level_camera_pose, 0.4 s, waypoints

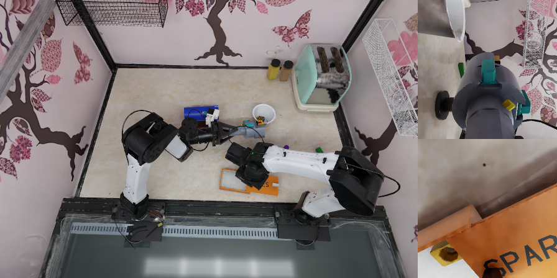R 140 835 243, 1 100 -2, 79 -2 -61, 0. L 83 759 424, 99 3 16, 4 -100 -5, 34. Camera 875, -2 89 46, 100 2 0
R535709311501600498579498439000 L521690356599503516504400495034

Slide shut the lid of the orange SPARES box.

R523712313500600498578499437000 L521690356599503516504400495000
